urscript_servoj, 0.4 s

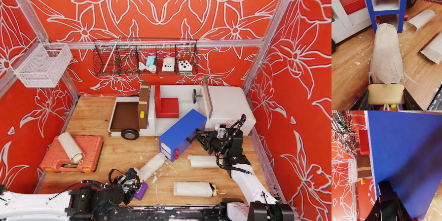R joints -3 62 27 11 -47 73, 310 -197 179, 66 70 -28, -20 -20 -96, 21. L joints -83 44 18 -14 -35 -20, 125 82 110, 64 -56 -53, -69 -72 -8, 43. Camera -127 -54 874, 65 1 -76, 0 -100 -1
servoj([-0.0502, 1.0770, 0.4707, 0.1948, -0.8168, 1.2716]) # right
rq_move(195) # right
servoj([-1.4471, 0.7615, 0.3119, -0.2512, -0.6047, -0.3505]) # left
rq_move(137) # left

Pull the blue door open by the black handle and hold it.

rq_move(255) # right
servoj([-1.4090, 0.9524, 0.4652, -0.2214, -0.5891, -0.3344]) # left
rq_move(255) # left
